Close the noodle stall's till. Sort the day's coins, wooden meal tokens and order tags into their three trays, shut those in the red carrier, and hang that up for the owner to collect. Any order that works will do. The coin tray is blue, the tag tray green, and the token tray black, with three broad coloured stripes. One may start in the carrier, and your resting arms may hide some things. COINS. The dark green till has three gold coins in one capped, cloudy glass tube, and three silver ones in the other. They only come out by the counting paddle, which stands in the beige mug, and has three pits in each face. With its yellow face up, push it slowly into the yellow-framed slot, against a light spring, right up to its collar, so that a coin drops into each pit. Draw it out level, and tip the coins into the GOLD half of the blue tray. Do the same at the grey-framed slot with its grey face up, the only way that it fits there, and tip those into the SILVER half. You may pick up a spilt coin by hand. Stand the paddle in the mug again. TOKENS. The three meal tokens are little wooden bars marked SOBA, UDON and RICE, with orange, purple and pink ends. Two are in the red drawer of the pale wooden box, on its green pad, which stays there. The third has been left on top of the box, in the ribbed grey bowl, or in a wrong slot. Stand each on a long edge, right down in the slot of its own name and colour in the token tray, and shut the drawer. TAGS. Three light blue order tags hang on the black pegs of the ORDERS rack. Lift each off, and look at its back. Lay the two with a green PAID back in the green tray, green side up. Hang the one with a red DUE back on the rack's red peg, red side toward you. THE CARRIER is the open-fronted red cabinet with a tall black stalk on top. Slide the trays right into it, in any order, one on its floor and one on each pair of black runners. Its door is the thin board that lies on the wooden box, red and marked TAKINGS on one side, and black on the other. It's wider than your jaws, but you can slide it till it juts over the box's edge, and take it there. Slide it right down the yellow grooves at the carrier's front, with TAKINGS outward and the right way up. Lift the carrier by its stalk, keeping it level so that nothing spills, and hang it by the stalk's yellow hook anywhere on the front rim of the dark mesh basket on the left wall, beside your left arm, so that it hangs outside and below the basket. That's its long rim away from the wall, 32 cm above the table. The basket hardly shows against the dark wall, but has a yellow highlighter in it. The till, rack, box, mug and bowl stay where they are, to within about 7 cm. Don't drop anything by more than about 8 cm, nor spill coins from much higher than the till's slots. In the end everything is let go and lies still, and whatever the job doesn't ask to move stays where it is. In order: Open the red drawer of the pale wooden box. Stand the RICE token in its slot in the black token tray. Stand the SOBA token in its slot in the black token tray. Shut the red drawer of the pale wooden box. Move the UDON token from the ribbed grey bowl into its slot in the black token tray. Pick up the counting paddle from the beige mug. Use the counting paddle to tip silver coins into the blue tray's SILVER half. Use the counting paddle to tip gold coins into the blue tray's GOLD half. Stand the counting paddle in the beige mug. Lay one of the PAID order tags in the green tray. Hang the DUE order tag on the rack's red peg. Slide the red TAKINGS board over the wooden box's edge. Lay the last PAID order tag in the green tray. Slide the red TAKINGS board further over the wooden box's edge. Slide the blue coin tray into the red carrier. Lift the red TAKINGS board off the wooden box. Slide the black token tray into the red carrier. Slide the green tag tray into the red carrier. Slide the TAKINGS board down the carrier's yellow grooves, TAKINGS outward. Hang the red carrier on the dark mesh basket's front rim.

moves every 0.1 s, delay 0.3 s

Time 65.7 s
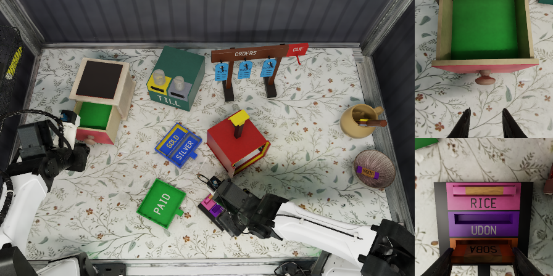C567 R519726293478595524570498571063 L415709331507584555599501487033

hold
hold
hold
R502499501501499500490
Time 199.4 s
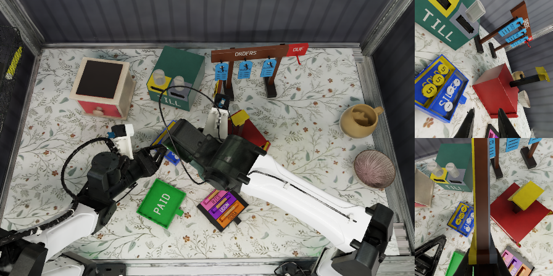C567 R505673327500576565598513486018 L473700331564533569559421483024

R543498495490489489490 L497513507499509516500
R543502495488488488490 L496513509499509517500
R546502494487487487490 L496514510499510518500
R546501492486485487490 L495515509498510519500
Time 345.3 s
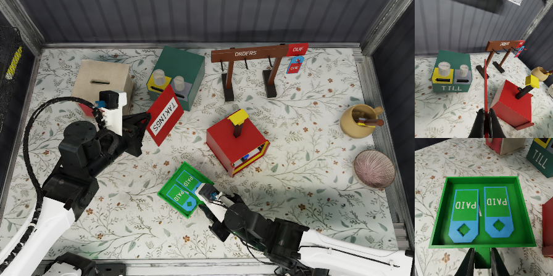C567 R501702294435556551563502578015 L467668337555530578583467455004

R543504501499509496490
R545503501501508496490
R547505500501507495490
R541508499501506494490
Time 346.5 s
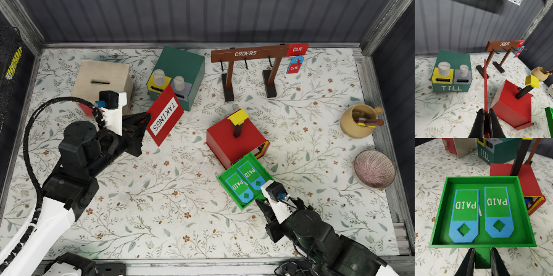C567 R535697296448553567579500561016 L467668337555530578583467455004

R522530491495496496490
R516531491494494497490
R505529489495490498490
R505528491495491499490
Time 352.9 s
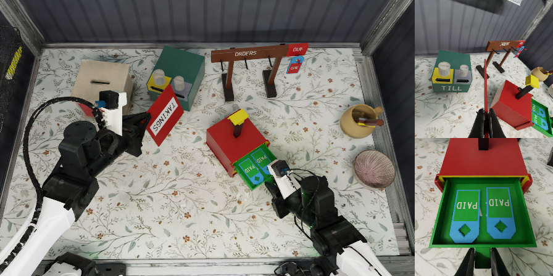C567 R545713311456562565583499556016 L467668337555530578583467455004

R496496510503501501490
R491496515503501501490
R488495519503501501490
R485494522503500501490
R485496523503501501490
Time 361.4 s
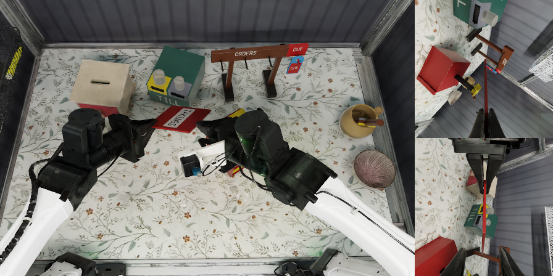C567 R496660324432549554489420559036 L471669334563544563492422562004

R489497508501501505500
R490496507501501504500
R492496506501501504500
R493497506500501503500
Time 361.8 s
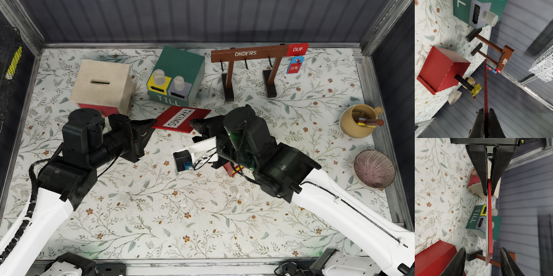C567 R493664327432551553489422561036 L471669334563544563492422562004

R493498506500501503500
R492498506500501503500
R494498505500501503500
R496496503500501503500
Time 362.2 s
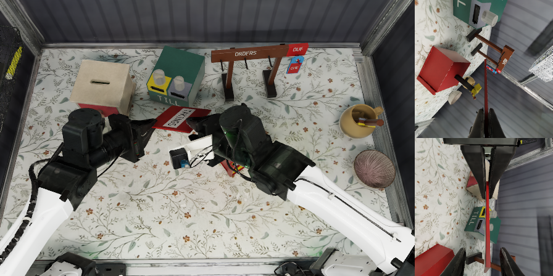C567 R491665328432550553490421561036 L471669334563544563492422562004

R497496502501500502500
R498496502
R498496502501500501464
R498496501501500501464
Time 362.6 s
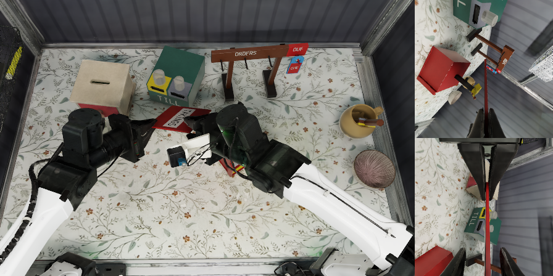C567 R490666329432550553490421561036 L471669334563544563492422562004

R498496501501500501486
hold
hold
hold
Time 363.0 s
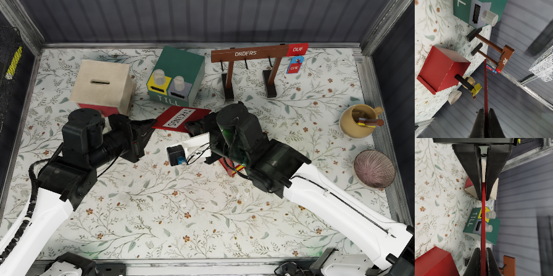C567 R490665330432549554491421561003 L471669334564544563492422562003

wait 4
L501501500500500500533
L501501500500500500533
L501501500500500500522
hold
R502499501
R501499501
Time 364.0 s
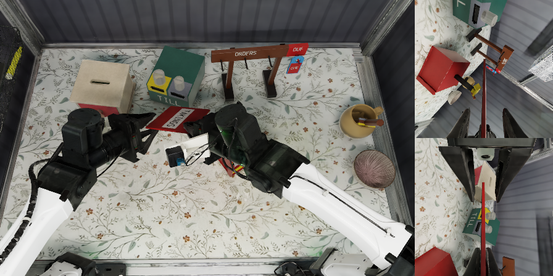C567 R489665329432549554490421560003 L471669334563544564492422562035

R501499501 L496497496501500500500
L492494490503500501500
L486485481503501501500
L480478474
L484485479
L495485474
L504484472496502500500
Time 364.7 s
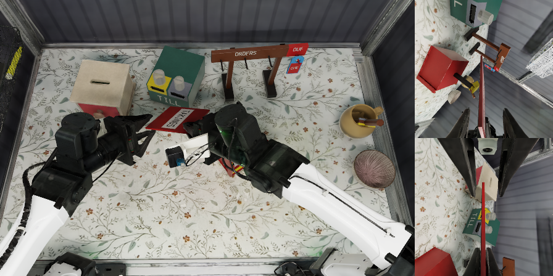C567 R489665329431549553490421560004 L468666331563542566492419559035

L505480470497502499500
L504479474
L502483480497499499500
L502488484496499500500
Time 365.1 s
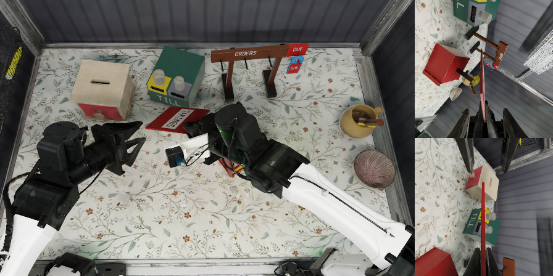C567 R489665329431549553490421560004 L465663325563542566493419559035

L502490487496498500500
L500490488496498499500
L500489489497498499500
L500489490498498499500
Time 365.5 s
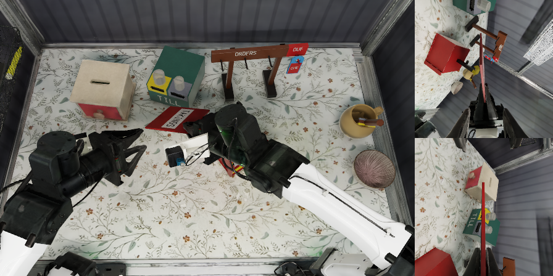C567 R489665329431549554490421560004 L467657317565542564494419558035

L501489491
L500490492
L500491494497499499500
L500492494495499499500
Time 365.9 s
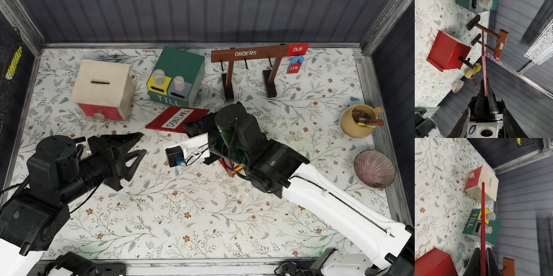C567 R489665329431549554491421560004 L467655314564543564494420559035

R501500500492505506497 L501493495503504506500
R501500500484511512497 L501495496510509514500
R500500500470520523497 L501498498524517528500
R501500500459528532497 L501497499536524538500
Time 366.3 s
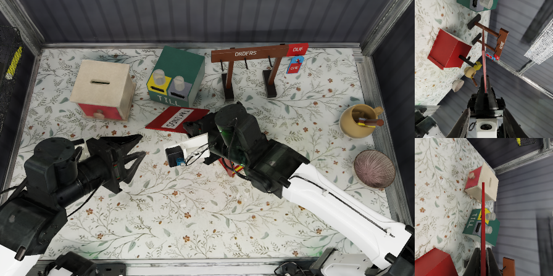C567 R489665329431549554491421561004 L467653313564543564495420560035

R501500500451534538498 L501495499544530546500
R501500500447537541498 L500495499548532550500
R501500500445538542497 L500495499550534552500
R501500500444539543497 L500495499551534553500
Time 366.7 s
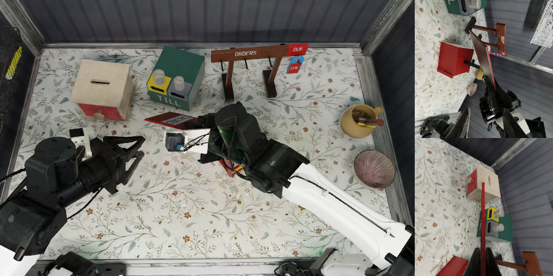C567 R489665329431549554520441578004 L467654312563545563524411540035

R501500500443539543497 L501495499552535553500
R501500500443539544497 L501495499552535553500
R501500500443539544497 L501495499552535553500
R501500500443539543497 L501494499552535554500
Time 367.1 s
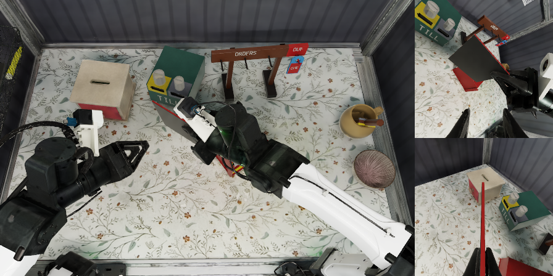C567 R489665330432549554563500578004 L468654312562546564568429485035

R501500501443539543497 L501495499552535554500
R501500501443540543498 L501494499552535554500
R501500501443540543497 L501495499552536553500
R502500502444540543498 L501494498552536553500
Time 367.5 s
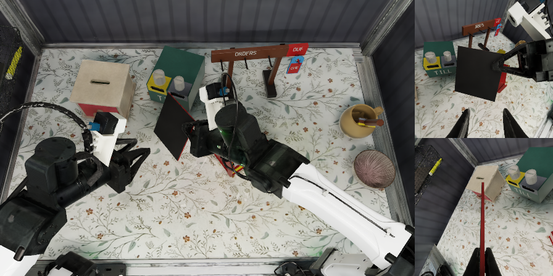C567 R489665329432550554572562533004 L468654312561545565576487437035

R502500502452534537497 L501494498545531546500
R502500502460529530497 L502494498537526538500
R502500502474519520497 L502495498524518525500
R502500502485512511497 L501494498514511514500
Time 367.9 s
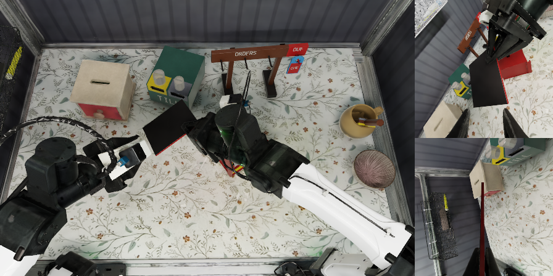C567 R489665329432551553539586468004 L467655312561545566540554426035

R502500502493506505498 L501494498507506507500
R502500502497504502498 L501495498503503503500
R502500502 L502494498
R502500502 L501494498
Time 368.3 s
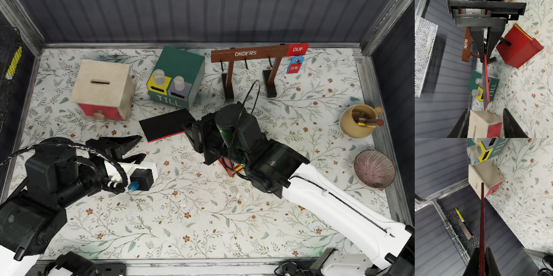C567 R489665329432551553513579440004 L467655312561544566511578438035

R502500501 L501495498
L501498499
hold
hold
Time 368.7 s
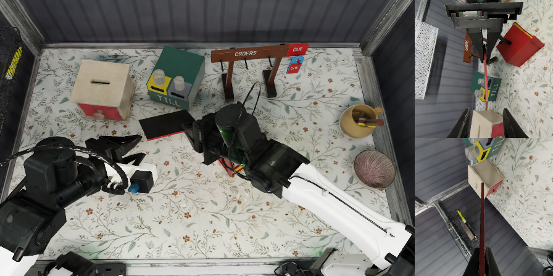C567 R489665329432551552510578438004 L467654312561544566508579440035

hold
L501498499
L501499499
hold
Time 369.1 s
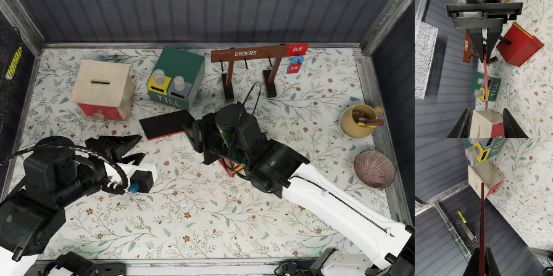C567 R489665329432551553510578438004 L467654312561544566508579439035

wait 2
L505509506498500499500
L509517512496499499500
L515521517496499499500
L518524521
L517523522
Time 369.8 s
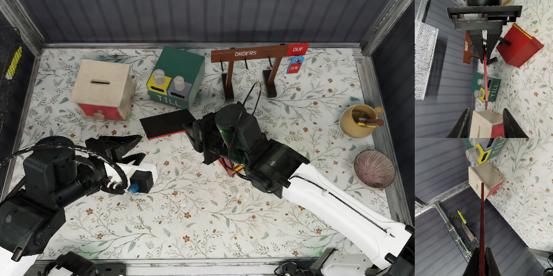C567 R489665329433551553510578438004 L467653312562544565508579439035

L514518522501497500500
L511511519503497500500
L509508518503497500500
L507509516502497500500
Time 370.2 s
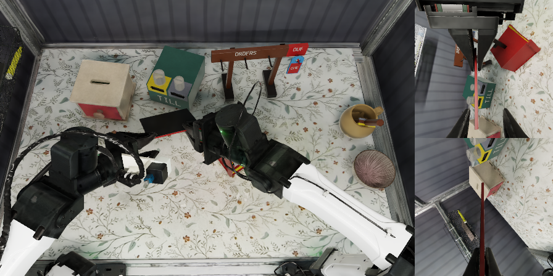C567 R489665329433551553510578439004 L474661317563548561507575434035

L505510514502497500500
L503509510502497500500
L501508507501497500500
L499507505501497501500
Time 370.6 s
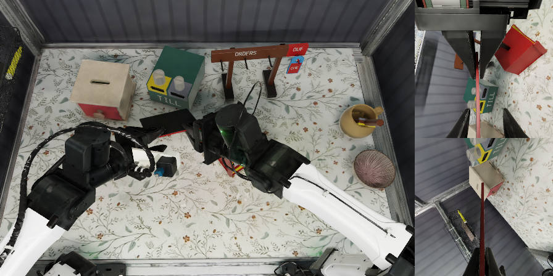C567 R489665329433551553510578439004 L477662321563547562507576435035

L497500503502498501500
L496494501504498501500
L496494501504498501465
L496494501504498501465
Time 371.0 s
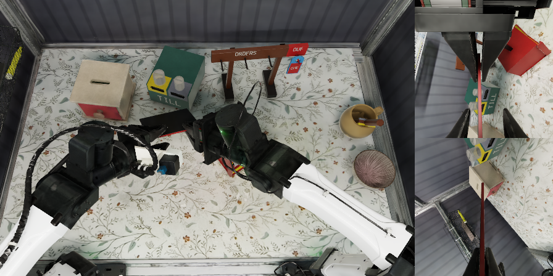C567 R489665329433551553510578439004 L478662322563546563508577436035

L496495501503499501486
L497498500
L497498500
L497498500
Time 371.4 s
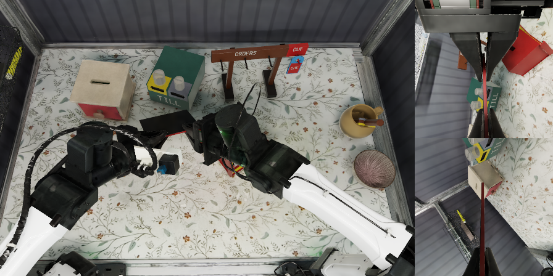C567 R489665329432551553511578438004 L478661322562544564509578438004

L497498500
L498499500
hold
R501501501
R501501501
R501501501
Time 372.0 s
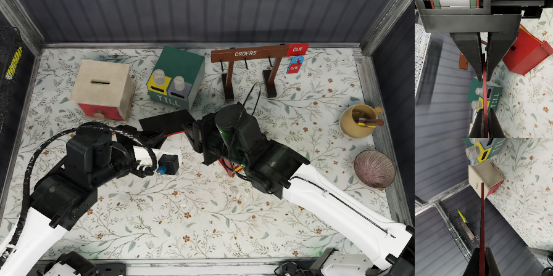C567 R489665329432551553510578438004 L478661322562544565509579439003

R501502501
R501502501
R501502501
R501502501
R501502501
R501502501
R501502501
R501502501500500499534
R501502501500500499534
R500501500499500500522
R497500497 L502497502500498497497
R496500496 L502496503500498496497
R496499497 L501496503500498496497
R496499497 L500496504500498497497
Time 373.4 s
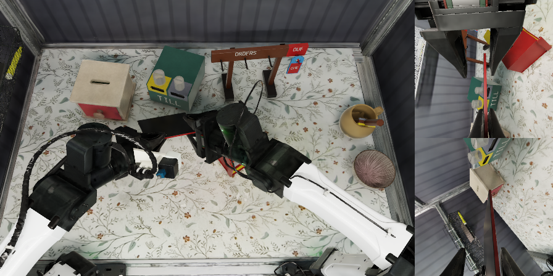C567 R490665330434551554511579440036 L477662321562546564504579439004

R497499498 L501496503500498497497
R506498494 L501498502
R516498490498500500500 L501498502
R526491482499499498500
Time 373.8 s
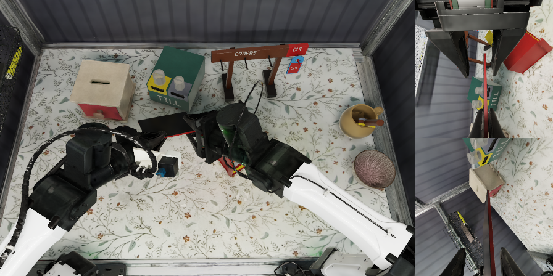C567 R490665330434551554511579439036 L477661321562545564506579439004

R534483477501498498500
R528484481502498498500 L499502501
R527493484506495492500 L499502501
R525504487510492486500 L499502501
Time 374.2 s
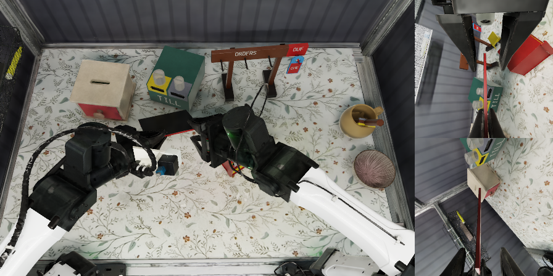C567 R494664327433552553511578438036 L478660322562544565509579439004

R528516490513491480500 L500502500
R529520491516490478500
R527520492519489479500
R525520494521488480500
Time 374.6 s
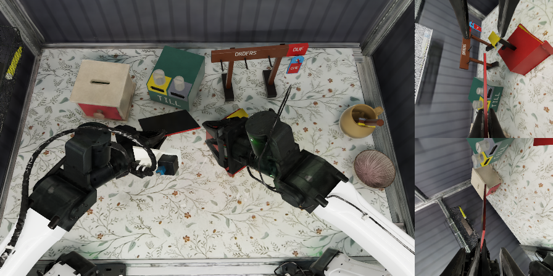C567 R502659322434552554517581444036 L478660322562544565509579439004

R525520495521488480500
R524518497522488480500
R524516497523488480500 L504501500498500499497
R523517498523488480500 L508501499496498497497
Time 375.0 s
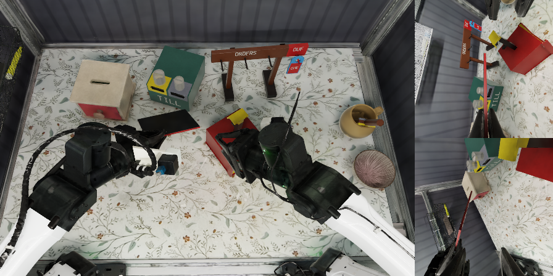C567 R510665318438556555538583459036 L477660322562544566509579439004

R524516498523488481500 L518502496491496493497
R523516499523488481500 L527500493488495490497
R523516498523488481500 L533498492485492486497
R522515498523488480500 L535494493483490484497
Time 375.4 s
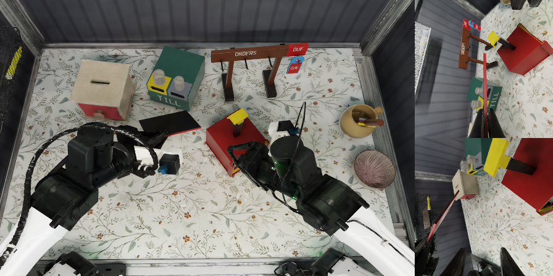C567 R518673315441558557557579478036 L479662321562545565510577437003

R521516498523488481500 L536492493481488482497
R521516498523487481500 L536492494481487481497
R521516497523487481500 L537494496480486481497
R520515497523486481500 L537496498480486481497
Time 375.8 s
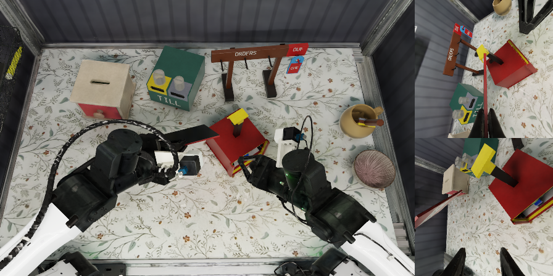C567 R525680313445558560572569499036 L490664317564549559519565426004

R519515497523486481500 L540497504480487481497
R519516497522486481500 L541498509480487481497
R511509499517489486500 L529495509486490485497
R509507499516489487500 L529497511487491486497
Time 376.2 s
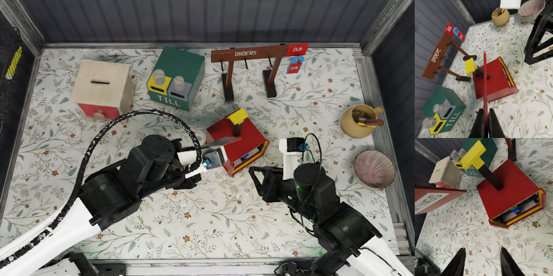C567 R532686311448557564581556517036 L502666314565551556533547418004

R509507499516489488500 L531498513487493485497
R511511498514490488500 L534497514488494486497
R512513497515490488500 L534502516488495486497
R510512497515489488500 L530501515489495487497
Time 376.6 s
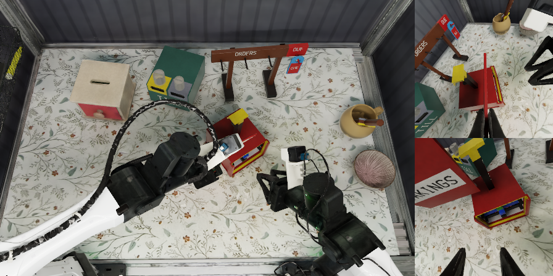C567 R538691309450555568587537534036 L513669316566553553547525416004

R509513497514490488500 L528498515491496488497
R504507498511492491500 L520495511494497490497
R503507499510492492500 L514497507497498493497
R503507500510493494500 L509499504498499495497
